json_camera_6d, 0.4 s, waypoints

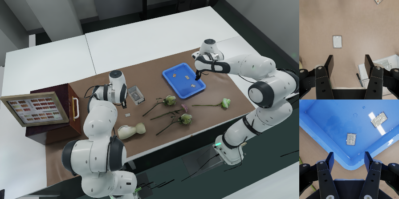R 378 -184 1290, 1 52 85, 21 -83 51, 58. L -185 31 1173, 0 50 87, -26 -84 48, 57. Camera 1150, 0 -51 -86
{"right": {"position": [0.378, -0.184, 1.290], "rotation": [-0.977, -0.178, 0.121, 0.215, -0.834, 0.508], "gripper": 0.058}, "left": {"position": [-0.185, 0.031, 1.173], "rotation": [-0.966, 0.224, -0.128, -0.258, -0.838, 0.481], "gripper": 0.057}}

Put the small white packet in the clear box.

{"right": {"position": [0.378, -0.184, 1.290], "rotation": [-0.976, -0.180, 0.120, 0.216, -0.834, 0.508], "gripper": 0.058}, "left": {"position": [-0.172, 0.094, 1.220], "rotation": [-0.953, 0.260, -0.156, -0.303, -0.816, 0.492], "gripper": 0.056}}
